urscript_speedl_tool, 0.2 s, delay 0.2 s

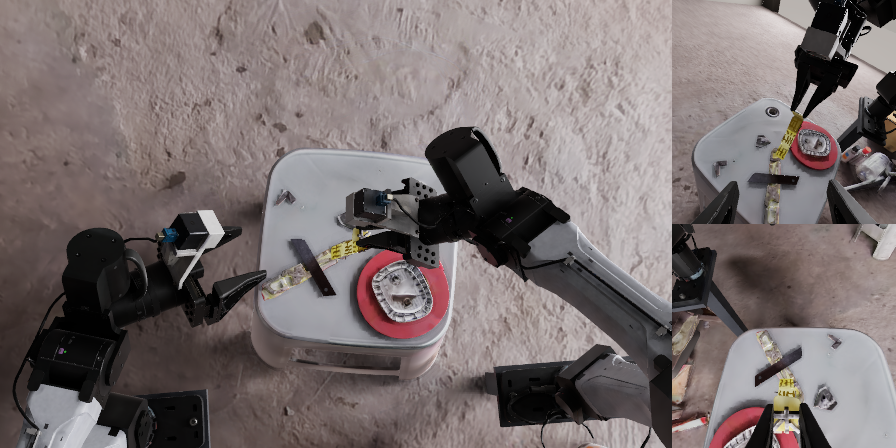R 39 924 168, -78 62 -6, 2 11 99, 20. L -111 869 132, 84 36 40, 49 -24 -84, 64. Camera 1065, 0 98 19, 100 0 0

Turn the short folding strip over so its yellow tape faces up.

speedl(in_tool([0.008, -0.069, -0.018, 0.07, 0.79, -0.03]), a=5) # right
rq_move(212) # right
speedl(in_tool([-0.042, 0.043, 0.117, -0.49, 0.30, 0.27]), a=5) # left
rq_move(88) # left
